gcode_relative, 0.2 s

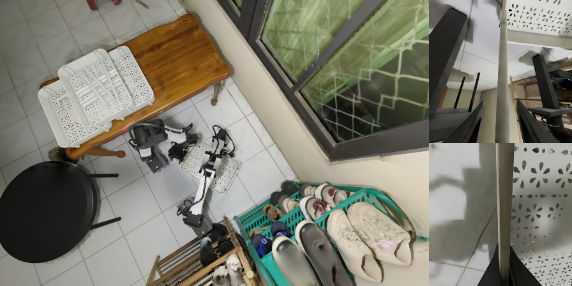R 389 7 63, -3 -18 -98, -93 -36 10, 4. L 105 110 287, -58 -29 -76, 47 -88 -2, 49. Camera 236 -124 1402, 12 16 -98, 79 -62 0

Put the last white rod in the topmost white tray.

T1 G91 G1 X0.0 Y0.0 Z-0.5 A0.2 B0.2 C0.0 S0.0
T2 G91 G1 X-0.4 Y-0.2 Z0.1 A-0.1 B0.3 C0.2 S5.4
